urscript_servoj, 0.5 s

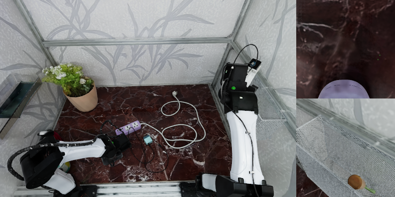R joints -6 72 97 -56 40 19, 300 -449 435, 58 -71 -39, -77 -64 3, 55. L joints -52 88 41 -41 -15 -79, 176 149 20, 23 14 -96, 44 -90 -3, 41. Camera -151 -55 896, 65 0 -76, -2 -100 -1
servoj([-0.1018, 1.2644, 1.6887, -0.9744, 0.6921, 0.3300]) # right
rq_move(103) # right
servoj([-0.9114, 1.5403, 0.7194, -0.7239, -0.2688, -1.3758]) # left
rq_move(141) # left

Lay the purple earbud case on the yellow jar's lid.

rq_move(101) # right
servoj([-0.6679, 1.2263, 0.8233, -1.2556, -0.3081, -1.6415]) # left
rq_move(255) # left
